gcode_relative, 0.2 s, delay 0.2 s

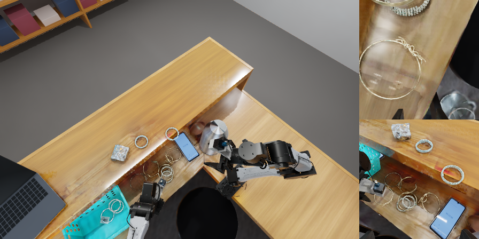R 146 -204 386, 72 47 -52, 54 -84 -1, 79. L 192 67 80, 9 -22 -97, -94 -35 0, 32. Camera 68 21 1092, 34 -30 -89, -67 -75 0

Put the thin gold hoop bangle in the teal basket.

T1 G91 G1 X0.0 Y0.0 Z0.0 A0.0 B0.0 C0.0 S79.3
T2 G91 G1 X0.6 Y-4.1 Z-21.9 A-0.1 B0.3 C-1.8 S33.0
